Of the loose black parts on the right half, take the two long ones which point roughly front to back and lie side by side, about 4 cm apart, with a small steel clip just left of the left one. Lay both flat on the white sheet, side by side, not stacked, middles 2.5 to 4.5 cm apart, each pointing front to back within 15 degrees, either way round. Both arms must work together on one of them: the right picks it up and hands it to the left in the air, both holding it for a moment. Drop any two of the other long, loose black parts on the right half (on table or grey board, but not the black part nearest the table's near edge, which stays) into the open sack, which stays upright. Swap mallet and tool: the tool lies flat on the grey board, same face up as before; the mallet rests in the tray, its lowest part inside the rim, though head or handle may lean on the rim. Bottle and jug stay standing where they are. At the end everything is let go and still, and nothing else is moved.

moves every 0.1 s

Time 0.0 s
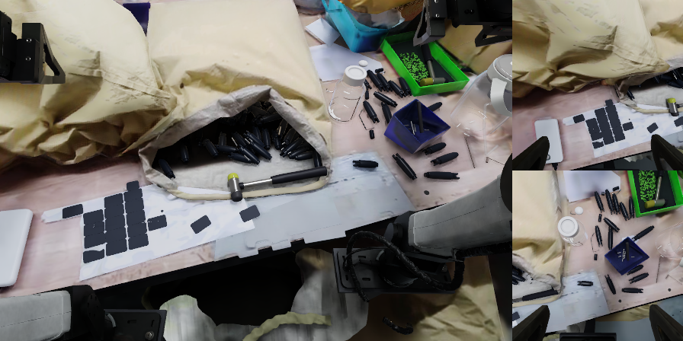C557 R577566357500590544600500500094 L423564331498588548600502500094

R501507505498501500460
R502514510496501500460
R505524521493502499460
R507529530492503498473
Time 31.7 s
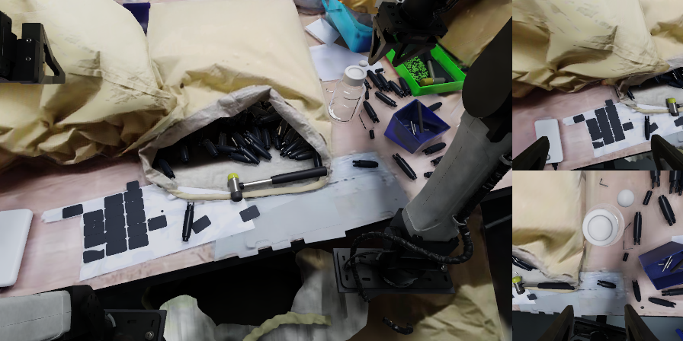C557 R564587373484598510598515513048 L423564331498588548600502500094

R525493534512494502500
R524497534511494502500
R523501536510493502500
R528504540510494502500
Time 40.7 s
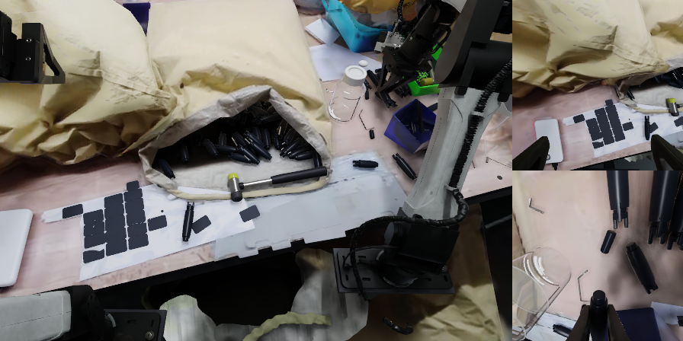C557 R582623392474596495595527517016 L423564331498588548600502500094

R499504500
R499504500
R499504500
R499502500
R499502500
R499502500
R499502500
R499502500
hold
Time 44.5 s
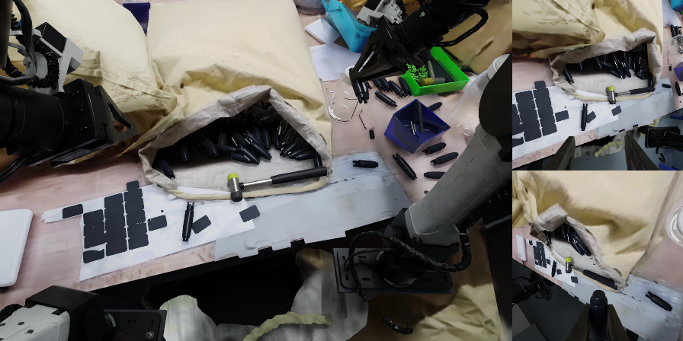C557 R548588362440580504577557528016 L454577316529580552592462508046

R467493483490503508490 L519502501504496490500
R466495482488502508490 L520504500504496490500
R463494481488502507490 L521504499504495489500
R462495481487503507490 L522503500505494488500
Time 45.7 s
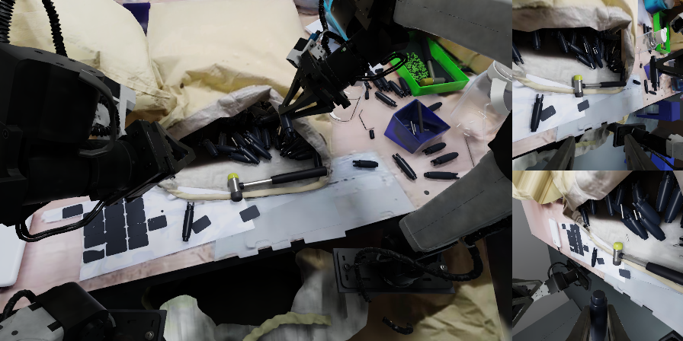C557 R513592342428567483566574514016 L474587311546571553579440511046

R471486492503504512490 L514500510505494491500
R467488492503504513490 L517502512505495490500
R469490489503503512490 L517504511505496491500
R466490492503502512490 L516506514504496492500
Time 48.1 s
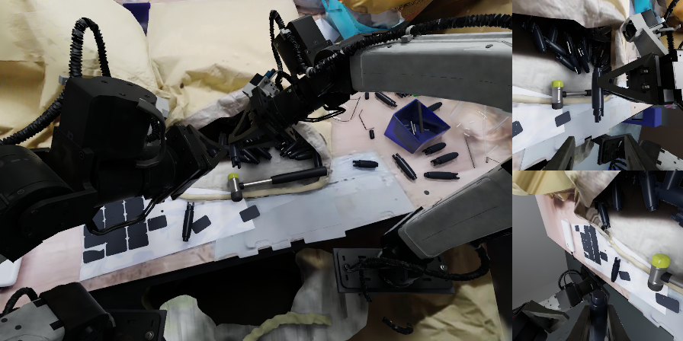C557 R492603335420558482558582507016 L484594318552564557571431513046

R498492509506502502490 L502500502
R498492509506502502490 L502501502
R498492509506502502490 L502501502
R498492509506502502490 L502501502
R498492509506502502490 L502501502
R499492508505502501490 L502501501
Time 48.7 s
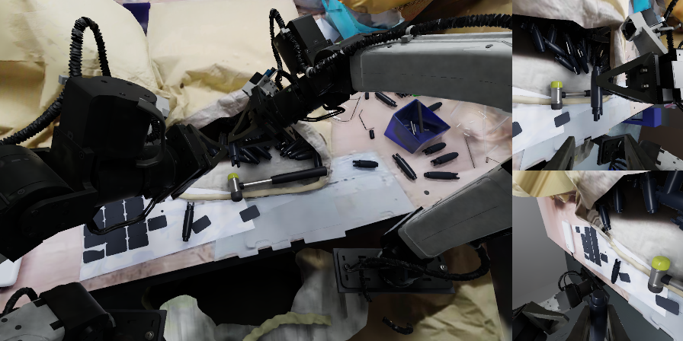C557 R492602335420558483557582508016 L484594318552563557571430512046

R499493506504502501490 L502501501
R500493504503501501490 L502501501
R500492504503501501490 L501501502
R500492503503501501490 L501501502
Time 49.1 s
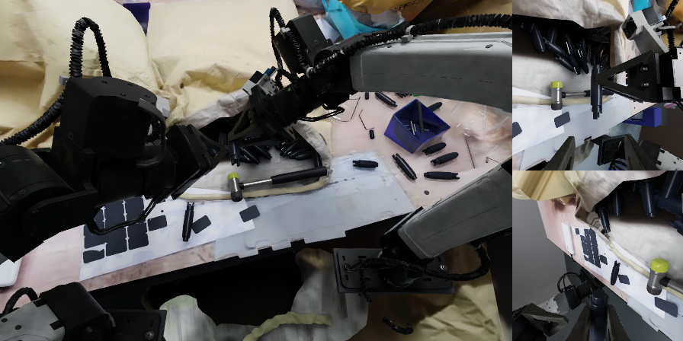C557 R492603336420558484558581508016 L484594318552563557571430512046

R500492503503501501490 L501501502
R500492503503501502490
R499492503503501502490
R500492503503501502490
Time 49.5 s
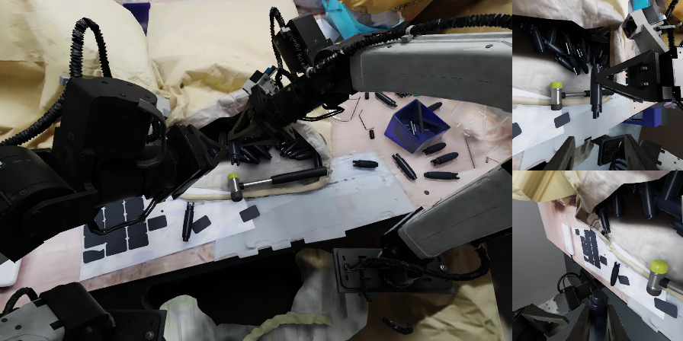C557 R491602336420558485557581509016 L484594318552563557571430512046

R500493502
R500493501
R500493501
R501493501
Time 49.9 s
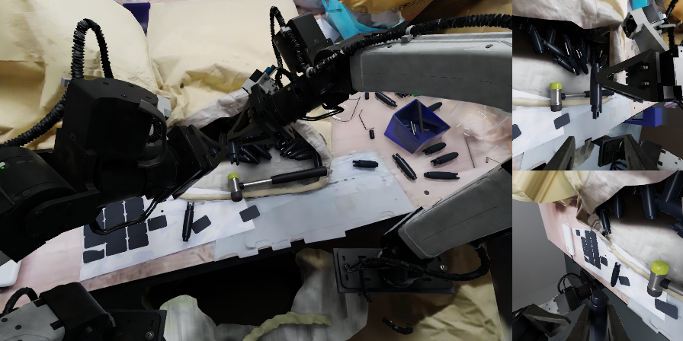C557 R491602337420558485557582509016 L484594319553563557571430511046

R501493501
R501493501
R501493501
R501493501
R501494501
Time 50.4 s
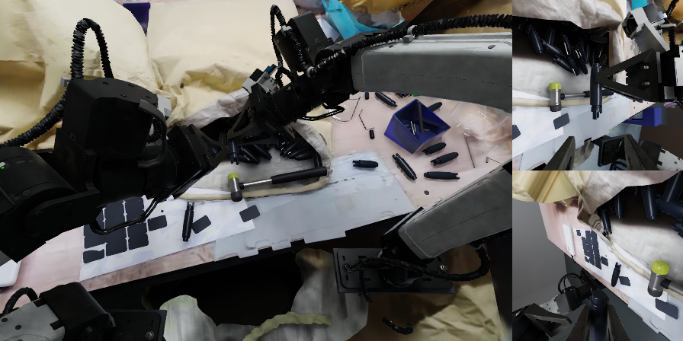C557 R491602337419557486557582509016 L484594319553563557571430511046

R500495501
R500498501
hold
hold
L506507506501500501500
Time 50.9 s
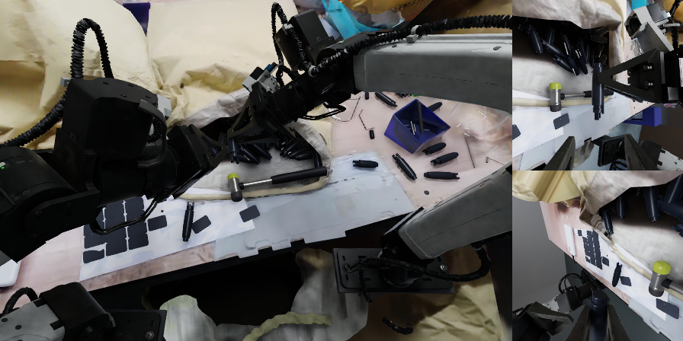C557 R491601337419557486556582510016 L484594319553562557571430511046

L511513511
L515516514501499501500
L514512515503498501500
L513507513504498500500
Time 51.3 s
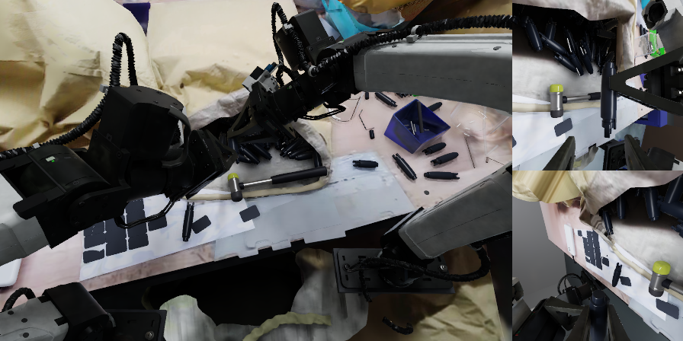C557 R491601337419557486556582510016 L488601322552566555573433512046

L508497510505498499500
L506497510504498498500
L505499509503498499500
L505502509
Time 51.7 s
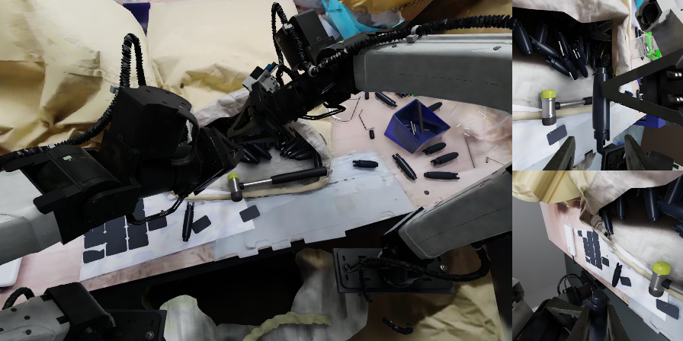C557 R491601337419557487556582510016 L490602324553564556572431510046

L504503509501498499500
L504503508
L504503508
L504501506
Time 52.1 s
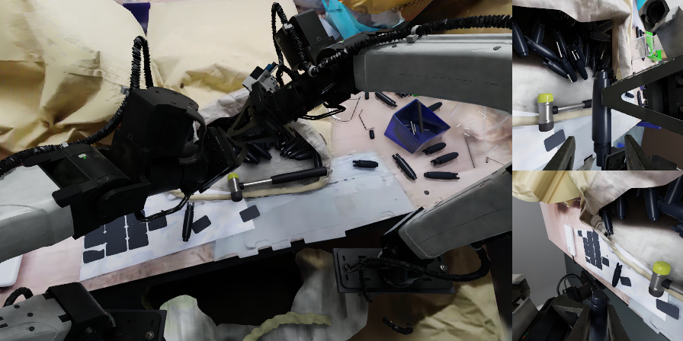C557 R491601337419557487556582510016 L492604326553563556572431510046

L502500504
L501498502
L501498501
hold
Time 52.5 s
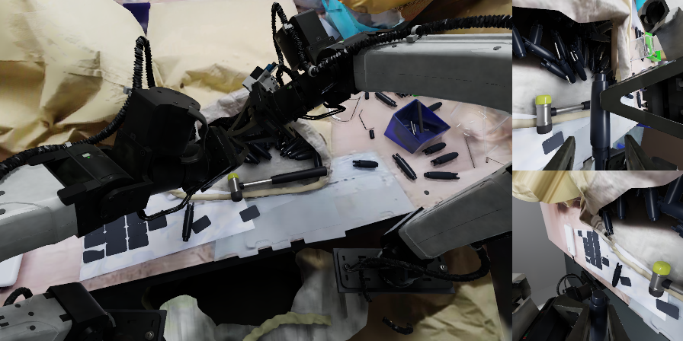C557 R491601337419557487556582510016 L492604326553563557572431510046

hold
L500499501500499499460
L500499501500499499460
L500499501500499499475
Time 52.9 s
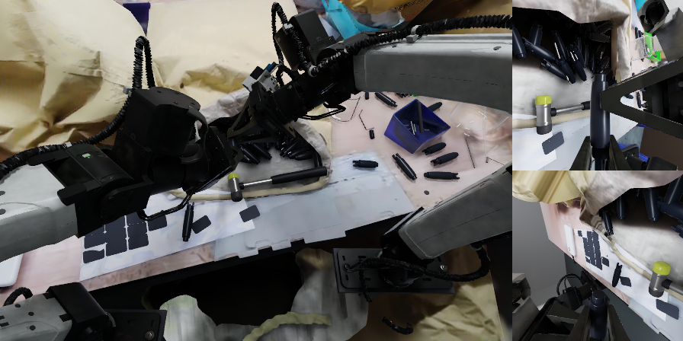C557 R491601337419557487556582510016 L492604326553563557572431510016

L500499501500499499485
L500499501500499499485
L500499501500499499485
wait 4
R500499500500500500517
R500499499500500500517
R500499499500500500514
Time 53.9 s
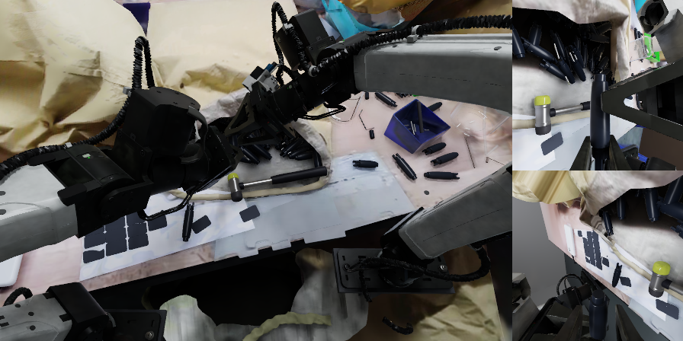C557 R491601337419557487556582510031 L492603327553562557571430510016

hold
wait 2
R506487502501499502500
R512473503503498504500
R513469502504498505500
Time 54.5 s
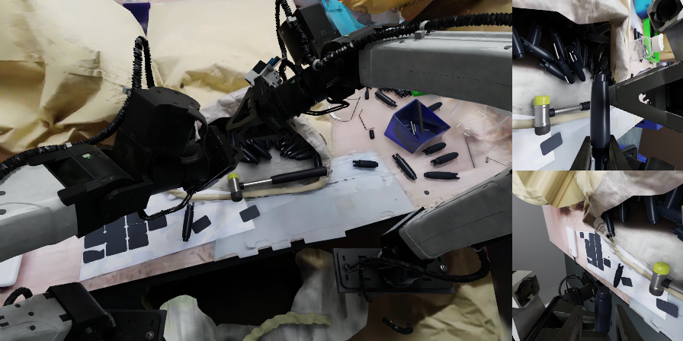C557 R493597339418556490555582511031 L492603327553562557571430510016

R521469500503497504500 L499496501501499501490
R527475495500496502500 L498491502502498501490
R530486495499493498500 L495481502503498502490
R529493494500491496500 L493472503503497503490
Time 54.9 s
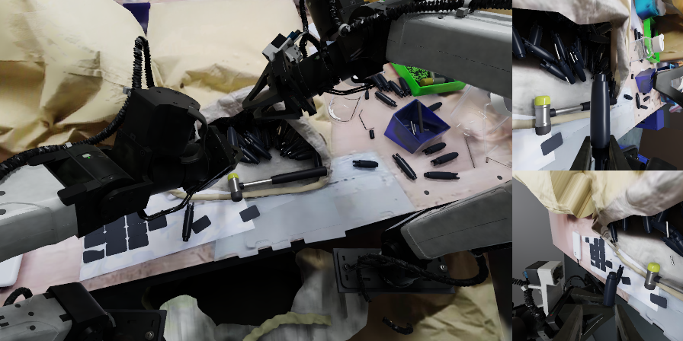C557 R500588342418556494555582516031 L492603327553563557571431511016

R530501492502487493500 L486465497503498507490
R532509492502485491500 L481462492503500510490
R533513491503483491500 L469475482502501516490
R533513489503483492500 L460491475500502521490
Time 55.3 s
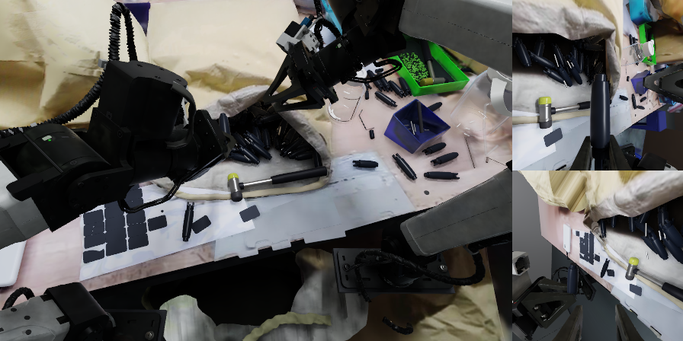C557 R509587344422562491558577528031 L488594325549564559575434509016

R528511488503485493500 L460502474498502522490
R528510488503485493500 L460512474497503523490
R528511488503485492500 L462518475497504524490
R529511489502486492500 L462521475498504524490
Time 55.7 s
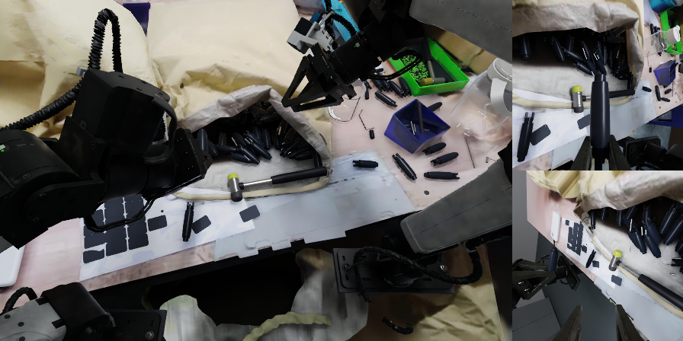C557 R517588343427567489558570542031 L479596318540572556585448508016

R531512489502485492500 L462528474497505524490
R533512489503484492500 L461537472496505526490
R532512489502484493500 L462538473495505526490
R533512487504483493500 L462538474496505527490
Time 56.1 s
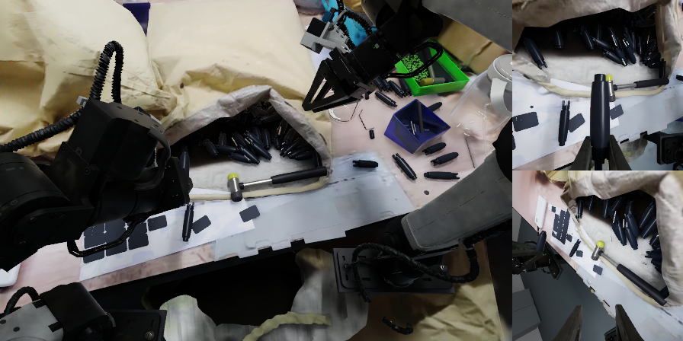C557 R526590344433573488557561555031 L470605312527580553593464506016

R535513485505482493500 L462536475497506527490
R532512484504483494500 L465532478498506525490
R532512485507483494500 L467535481498506526490
R531513485509483494500 L470538485499506527490
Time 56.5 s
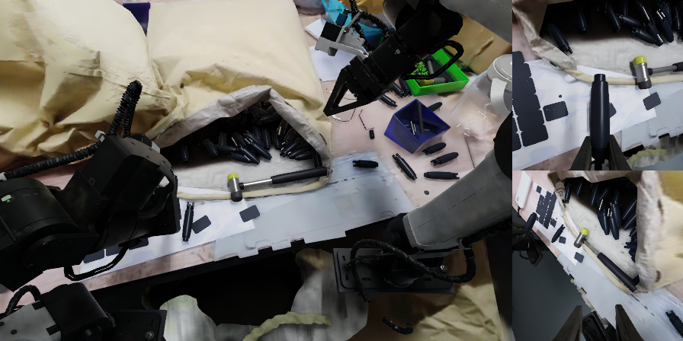C557 R536592344440579490553549569031 L463615306514585550598483501016

R526512484506485495500 L474533488499505524490
R529514485507484493500 L481532494501503519490
R534516488509482492500 L488532501502502514490
R540521488507479490500 L493525501501501510490
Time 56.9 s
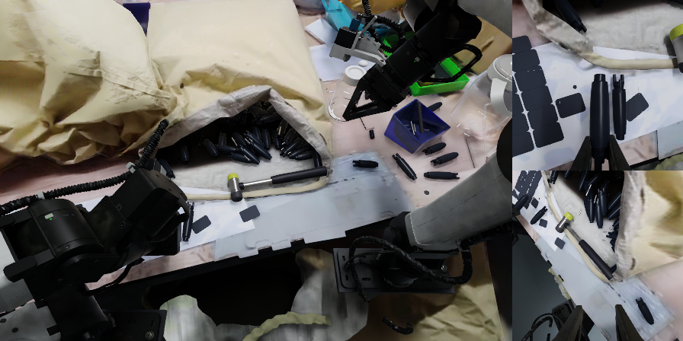C557 R545595345447585496548534581031 L458627303503588548600498498016

R543524489505477488500 L496513502501501505490
R535522488501479490500 L499500504502500501490
R534525488502479490500 L498498502
R536527488504478490500 L496499500
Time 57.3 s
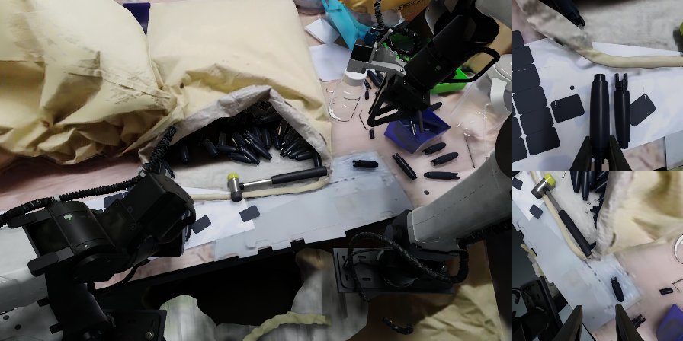C557 R557599346458591498537519591031 L459629304503588548600498498016

R538533489507476490500 L495500498500501503490
R537536491509475489500 L494500498500501504490
R529538493510475490500 L494500498500501504490
R521536495510476491500 L494500498500501504490
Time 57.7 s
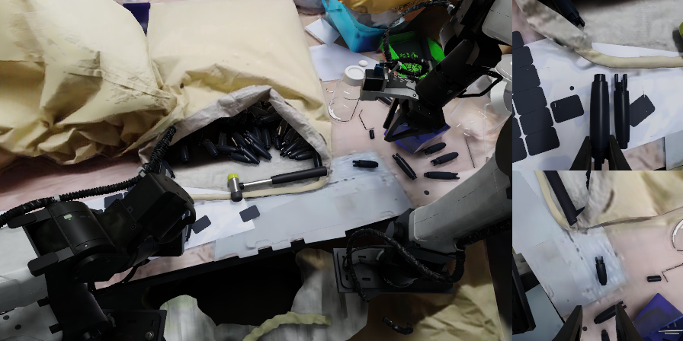C557 R567609345468595501520506598031 L459629304503588548600498498016

R515531496509480492500 L494500498500501504490
R507527495504485495500 L494500498500501504490
R502523494500490498500 L494500498500501504490
R498521492497494499500 L494500498500501504490
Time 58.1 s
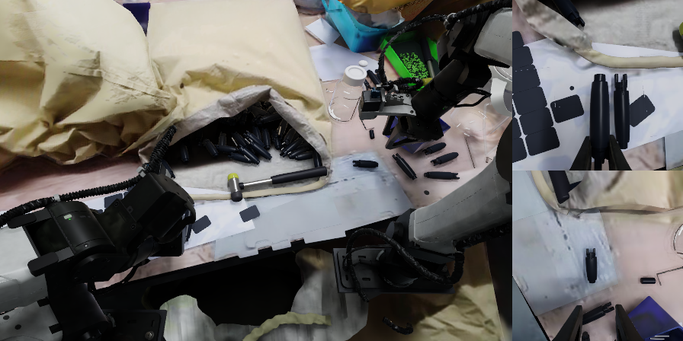C557 R570616346473596506508496600031 L459629304503588548600498498016

R495520490495495500500 L494500498500501504490
R494519488494496501500 L494500498500501503490
R493518487493497501500 L494500499500500503490
R492519487492497502500 L494500498500501503490
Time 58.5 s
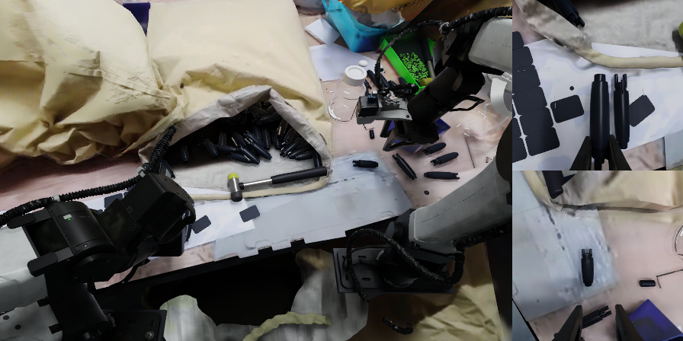C557 R570619347474596508506493600031 L459629304503588548600498498016

R492519486492497502500 L495500498500501504490
R493518485491497502500 L495500498500501504490
R494516485491498502500 L494500498500501504490
R494514485491498502500 L494500498500500504490
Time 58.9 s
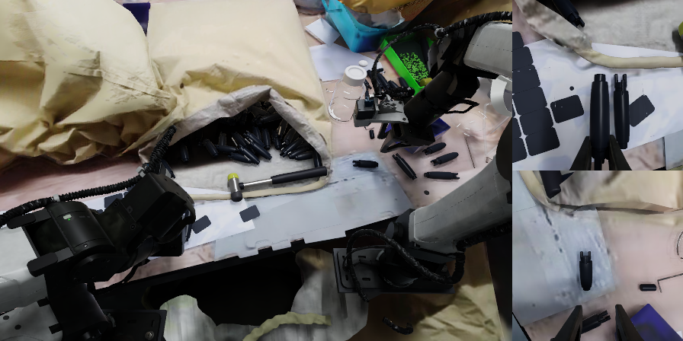C557 R569620348475596509505492600031 L459629304503588548600498498016

R494513484490498502500 L494500498500500504490
R494513483490498502500 L493501498500500504490
R494513483490498502500 L494500498500500504490
R495512483490498502500 L494501498500500504490
R495512482490498502500 L493500498500500504490
R495512482490499502500 L493500498500500504490
R495512482490499502500 L493501498500500504490
R495512482490499502500 L494500498500500504490
R495512482490499502500 L494501498500500504490
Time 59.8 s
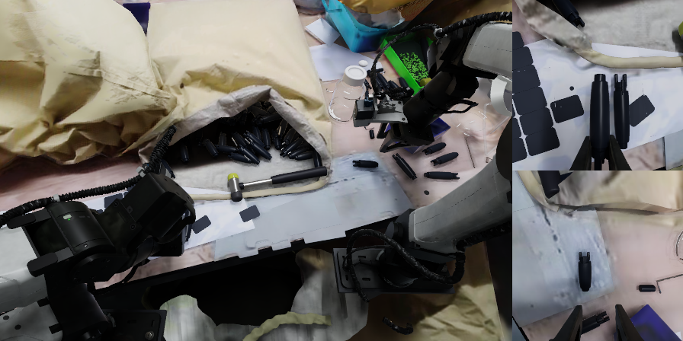C557 R569621348475596508505493600031 L459629304503588548600498498016

R495512482490499502500 L493501498500500504490
R495510484491499502500 L493500499500500504490
R496506488493499502500 L494500498500500504490
R497502490495499501500 L494500498500500504490
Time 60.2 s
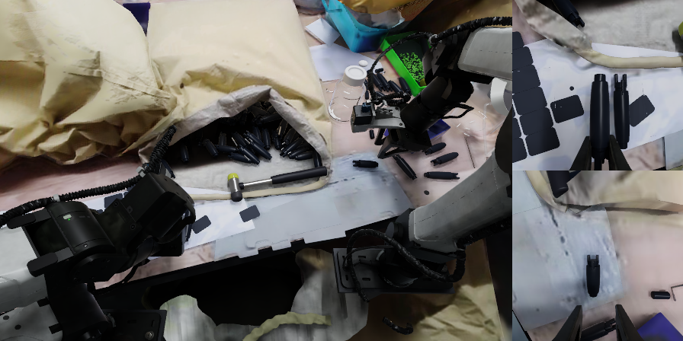C557 R568623346474596504505497600031 L459629304503588548600498498016

R497501492496499501500 L494500498500500504490
R497501492496499501500 L493501498500500504490
R497501492496499501500 L493500498500500504490
R498501492496499501500 L494501498500500503490
R498501492496499501500 L494501498500500503490
R498500493497499501500 L494501498500500503490
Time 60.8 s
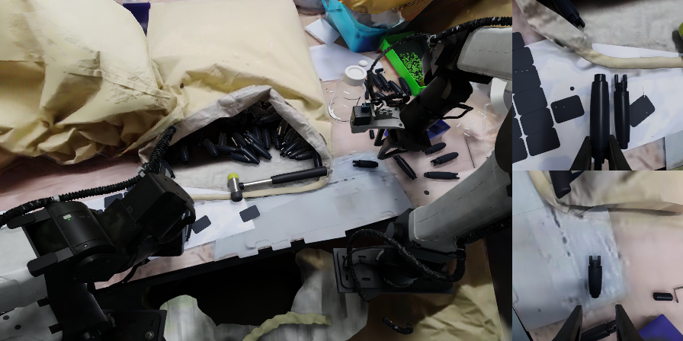C557 R568624345474596503504498600031 L459629304503588548600498498016

R498500493497499501500 L494501498500500503490
R498500494 L494501498500500503490
R499500494 L494501498500500503490
R499500494 L495501498499501503490
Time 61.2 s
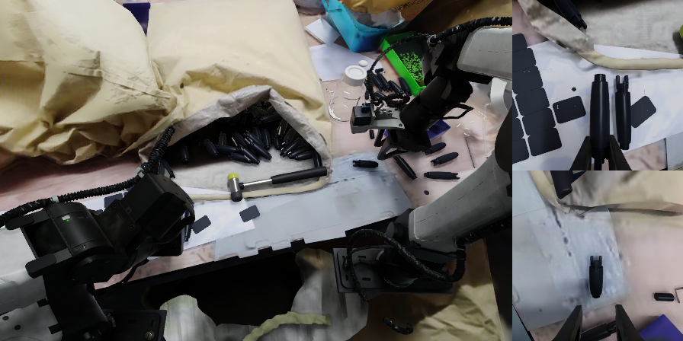C557 R568624345473596502504499600031 L459628304502587549600499498016

R499500495 L496501498499501503490
R499500495 L496501498
R499500495 L496501498
R499500495 L497501498
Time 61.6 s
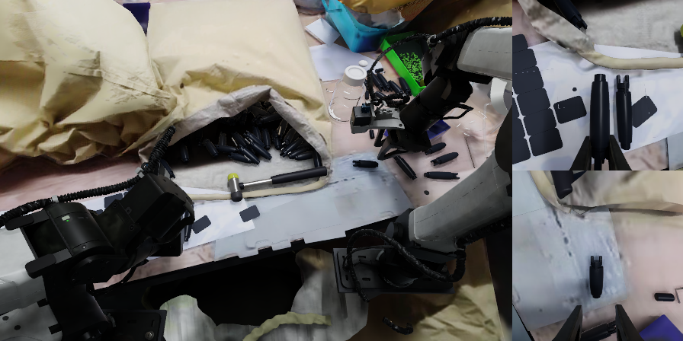C557 R568624345473596502504499600031 L459628304502587549600499498016

R499500495 L497501498
R499500496 L497501498
R499500497 L497501498
L497501498
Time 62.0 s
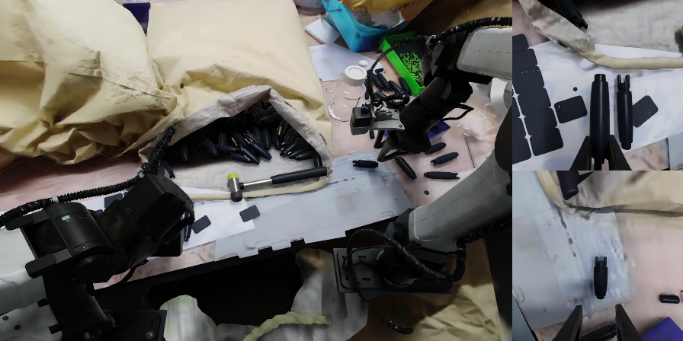C557 R568624344473596500504501600031 L458628304501587549600500498016

L497501498
L498501499
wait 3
R498509501500501500500 L499506500
R496517502500502500500 L499511500
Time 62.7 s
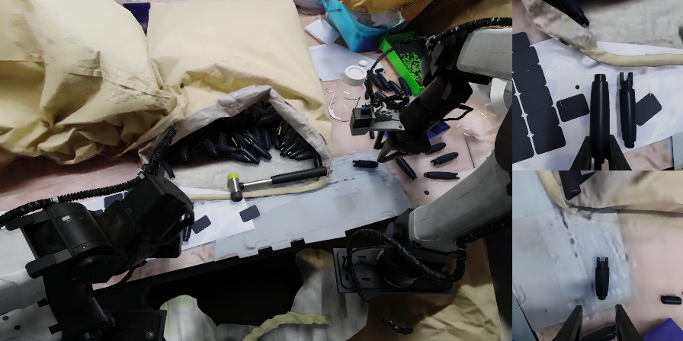C557 R567625343473596499503502600031 L457629303500588548600502497016

R496522503 L499514500
R497521509503503499500 L502512503
R499517513505504499500 L505507506502500497490
R500511514505505499500 L507503507503500496490
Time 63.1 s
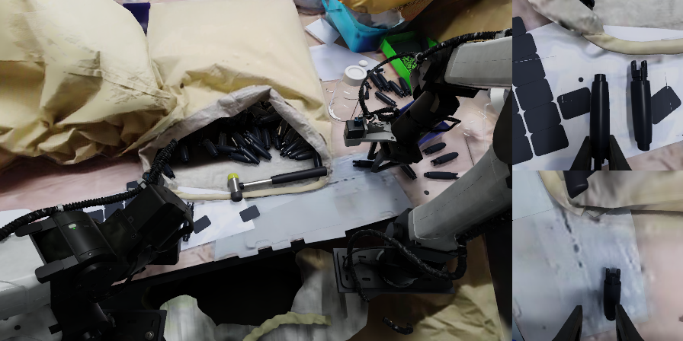C557 R566631341472596496503505600031 L456633302499588547600503497016

R500509513505504499500 L507502507503500496490
R499508512504504499500 L507503506502500497490
R498510510504503499500 L506504505502500497490
R498511510503503499500 L506505505502500497490
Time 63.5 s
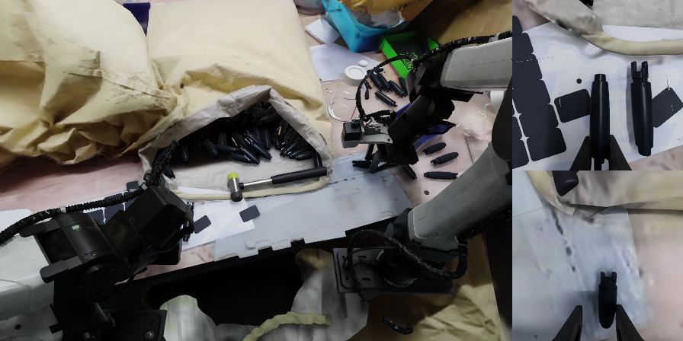C557 R565633342473596497503504600031 L456635302499588547600503497016

R498511509503503500500 L506505505502499497490
R499508510504503500500 L507503506502499497490
R500505510504504499500 L507501506502499497490
R500502510504503499500 L506499506502499496490
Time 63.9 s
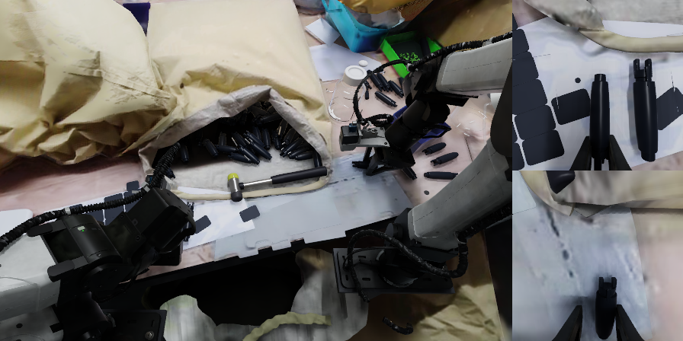C557 R565635342473596497504504600031 L456636303499588547600503496016

R500501509504503500500 L506499505502499496490
R500501508503503500500 L506499505502499497490
R500501508503503500500 L505500504502500497490
R500501508503503500500 L505499504502500497490
R500501508503503500500 L505499504502499497490
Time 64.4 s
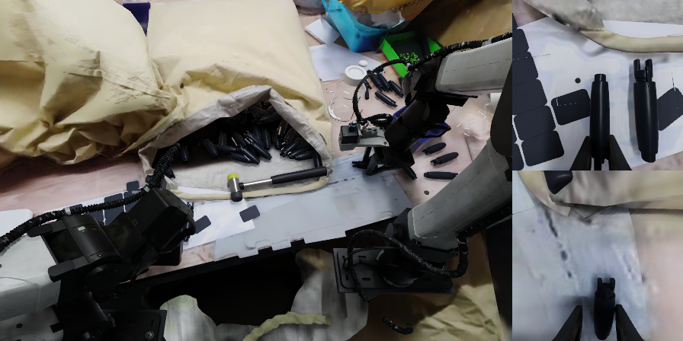C557 R565635343473596498504503600031 L456636303499588547600503497016

R500501508503503500500 L505500504501500497490
R500501507503503500500 L505499504502500497490
R499501505 L506499504502500497490
R499501503 L506499504502500497490
